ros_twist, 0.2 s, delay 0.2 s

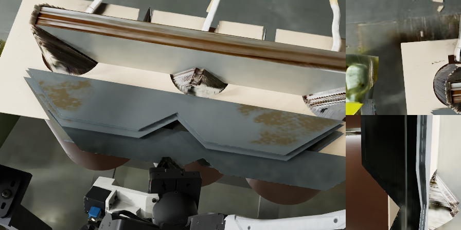R 99 1 62, 77 35 -53, 54 8 84, 2. L 278 354 312, 47 0 -88, 1 -100 0, 93. Camera -96 -66 705, 39 11 -91, 28 -96 0

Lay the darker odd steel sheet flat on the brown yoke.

right_twist: {linear: {x: -0.027, y: 0.019, z: 0.181}, angular: {x: 0.12, y: -0.10, z: 0.02}}
right_gripper: {position: 0.000}
left_twist: {linear: {x: 0.000, y: 0.000, z: 0.000}, angular: {x: 0.00, y: 0.00, z: 0.00}}
left_gripper: {position: 0.093}
